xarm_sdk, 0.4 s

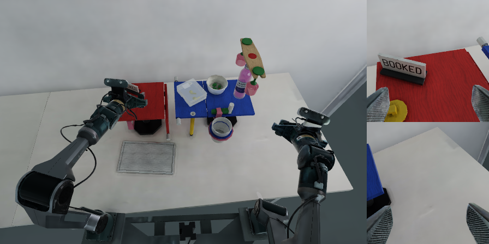R 241 -390 298, 76 -28 -59, -39 -92 -7, 80. L 439 183 260, 85 -20 -50, -20 -98 5, 88. Camera -123 11 916, 54 -3 -84, -4 -100 1
right.set_servo_cartesian([241.4, -389.7, 298.1, -173.0, -53.7, -28.9])
right.set_gripper_position(681)
left.set_servo_cartesian([439.1, 183.1, 259.9, 174.6, -60.1, -7.0])
left.set_gripper_position(748)

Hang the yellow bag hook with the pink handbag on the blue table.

right.set_servo_cartesian([199.3, -417.8, 252.5, -181.7, -56.2, -29.1])
right.set_gripper_position(686)
left.set_servo_cartesian([425.7, 263.9, 224.9, 179.3, -50.0, 1.6])
left.set_gripper_position(749)
